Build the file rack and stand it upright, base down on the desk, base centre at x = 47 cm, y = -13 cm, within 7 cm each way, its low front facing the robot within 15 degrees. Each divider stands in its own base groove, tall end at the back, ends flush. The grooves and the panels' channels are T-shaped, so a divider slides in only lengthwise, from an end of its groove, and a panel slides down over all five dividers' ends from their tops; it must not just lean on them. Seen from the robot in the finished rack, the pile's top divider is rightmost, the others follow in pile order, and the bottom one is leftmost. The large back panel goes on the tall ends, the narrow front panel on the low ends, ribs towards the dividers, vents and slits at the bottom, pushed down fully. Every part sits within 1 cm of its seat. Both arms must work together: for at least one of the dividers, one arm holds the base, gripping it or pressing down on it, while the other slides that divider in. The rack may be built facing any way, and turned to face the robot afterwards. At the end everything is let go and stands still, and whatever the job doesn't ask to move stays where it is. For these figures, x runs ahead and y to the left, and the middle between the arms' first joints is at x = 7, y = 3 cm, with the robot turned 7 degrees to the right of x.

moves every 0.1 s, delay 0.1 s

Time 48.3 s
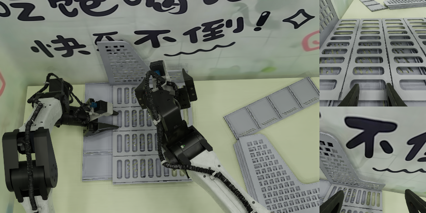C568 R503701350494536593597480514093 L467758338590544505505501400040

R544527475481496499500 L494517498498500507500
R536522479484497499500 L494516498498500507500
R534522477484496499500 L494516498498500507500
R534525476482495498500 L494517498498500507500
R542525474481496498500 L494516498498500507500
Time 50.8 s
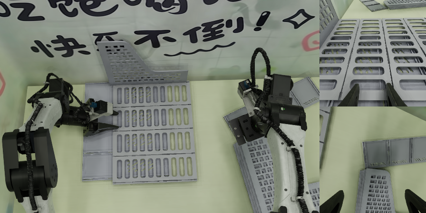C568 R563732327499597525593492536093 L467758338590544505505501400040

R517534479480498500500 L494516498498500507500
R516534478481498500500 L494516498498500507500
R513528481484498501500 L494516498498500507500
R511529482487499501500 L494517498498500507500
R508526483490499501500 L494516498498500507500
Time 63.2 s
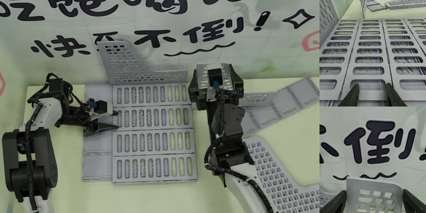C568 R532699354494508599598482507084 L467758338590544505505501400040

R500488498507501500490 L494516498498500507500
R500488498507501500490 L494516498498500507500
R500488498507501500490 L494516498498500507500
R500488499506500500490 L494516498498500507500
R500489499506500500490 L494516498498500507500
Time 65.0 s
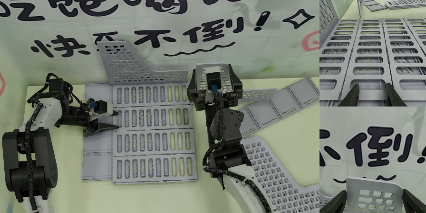C568 R532698353494502600598481506084 L467758338590544505505501400040

R500506499 L494517498498500507500
R500505500 L494516498498500507500
R500504500 L494516498498500507500
L494516498498500507500
L494516498498500507500
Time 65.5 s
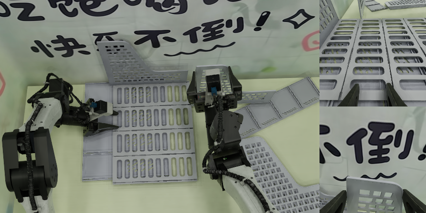C568 R532700353494502600598481506084 L467758338590544505505501400040

L494516498498500507500
R500502500 L494516498498500507500
R500502500 L494516498498500507500
L494516498498500507500
L494516498498500507500
L494516498498500507500
L494516498498500507500
L494516498498500507500
R499500501 L494516498498500507500
L494516498498500507500
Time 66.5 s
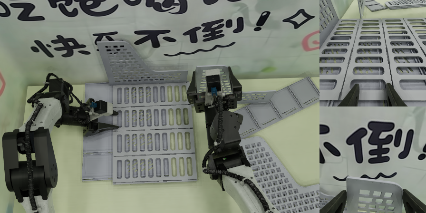C568 R532700353495502600598481506084 L467758338590544505505501400040

R498500502 L494516498498500507500
R498500502 L494516498498500507500
R498499503 L494516498498500507500
R497499503 L494516498498500507500
R495499502 L494516498498500507500
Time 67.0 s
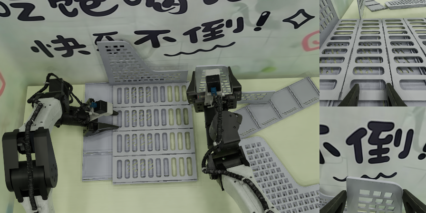C568 R532700353495502600598482505084 L467758338590544505505501400040

R494499502 L494516498498500507500
R495499502 L494516498498500507500
R496500502 L494516498498500507500
R497500502 L494516498498500507500
R498500502 L494516498498500507500
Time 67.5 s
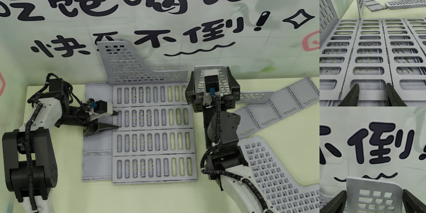C568 R531700353495501600598482505084 L467758338590544505505501400040

R498500502 L494516498498500507500
R498500502 L494516498498500507500
R498500502 L494516498498500507500
R498500502 L494516498498500507500
R498500501 L494516499498500507500
L494516498498500507500
L494516498498500507500
L494516498498500507500
L494516498498500507500
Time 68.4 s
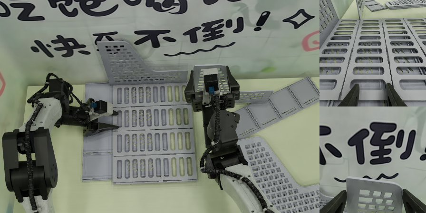C568 R530700354495501600598482505084 L467758338590544505505501400040

L494516498498500507500
R496500499500500501490 L494516498498500507500
R492501498500500502490 L494516498498500507500
R489501498 L494516498498500507500
R491501499 L494517498498500507500
R495501500 L494517498498500507500
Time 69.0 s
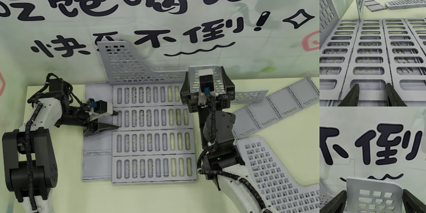C568 R527700353493502600598483508084 L467758338590544505505501400040

R496500501500502502490 L494516498498500507500
R496500501 L494516498498500507500
R495500501 L494516498498500507500
R496500500 L494516498498500507500
L494517498498500507500
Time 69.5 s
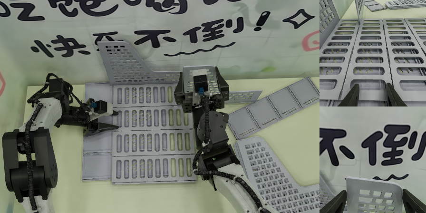C568 R523700353492502600598484508084 L467758338590544505505501400040

L494517498498500507500
R503500501 L494516498498500508500
R503500501 L494516498498500508500
R503500501 L494516498498500507500
R502500501 L494516498498500507500
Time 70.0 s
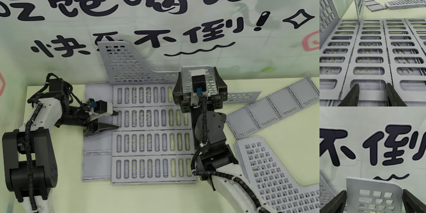C568 R523700353493502600598484507084 L467758338590544505505501400040

L494516498498500507500
L494516498498500507500
L494516498498500507500
L494516498498500507500
R496499498 L494517498498500508500
R491498497501502500490 L494517498498500507500
R486497496 L494516498498500507500
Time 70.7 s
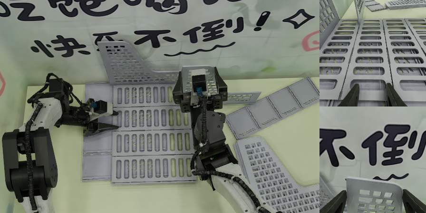C568 R523700353495502600599485506084 L467758338590544505505501400040

R482498497 L494516498498500508500
R482498498 L494517498498500507500
R482497499 L494516498498500507500
R482497499 L494516498498500507500
R483497499 L494517498498500507500
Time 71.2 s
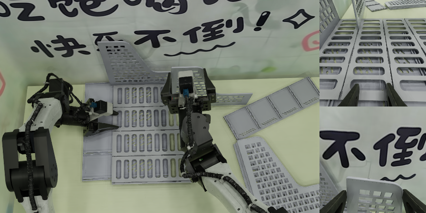C568 R515700352496502600599484505084 L467758338590544505505501400040

R484497499 L494516498498500507500
R486497499 L494516498498500507500
R488497499 L494516498498500508500
R492497499 L494517498498500507500
R493497499 L494517498498500507500
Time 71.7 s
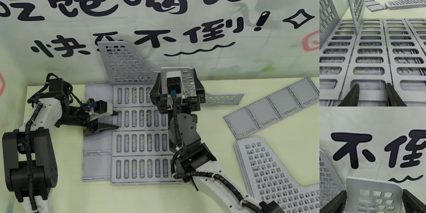C568 R509700352496502600599484504084 L467758338590544505505501400040

R492497499 L494516498498500507500
R490497499 L494516498498500507500
R489497499 L494516498498500508500
R492497499 L494516498498500508500
R496497500 L494516498498500507500
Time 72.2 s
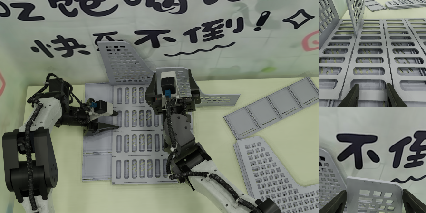C568 R506700352496501600599484504084 L467758338590544505505501400040

R498497500 L494517498498500507500
R498497500 L494516498498500507500
R498497500 L494516498498500508500
R498497499 L494517498498500507500
R498497499 L494516498498500507500
R498497499 L494516498498500508500
R498497500 L494516498498500507500
R499497500 L494516498498500507500
R499498500 L494516498498500508500
L494516498498500508500
R500498499 L494516498498500507500
